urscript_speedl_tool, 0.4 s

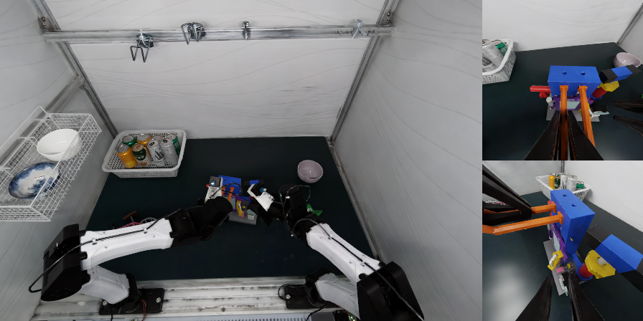R 37 726 410, -73 47 50, 54 -5 84, 22. L -78 684 412, 17 49 86, 98 -1 -19, 9. Camera 879, 0 76 65, 100 1 0

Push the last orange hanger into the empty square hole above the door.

speedl(in_tool([-0.070, 0.002, -0.019, -0.02, -0.33, 0.05]), a=5) # right
rq_move(191) # right
speedl(in_tool([-0.003, 0.004, -0.003, 0.00, -0.01, 0.01]), a=5) # left
rq_move(185) # left
